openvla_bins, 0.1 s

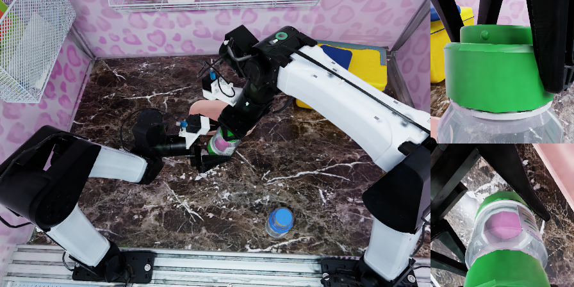R 45 -33 587, -26 46 85, 62 -59 51, 53. L 22 -5 639, 99 -7 7, 10 89 -44, 91. Camera 699, -8 -46 -88

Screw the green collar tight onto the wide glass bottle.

128 128 128 128 128 128 31 128 128 128 128 128 128 254
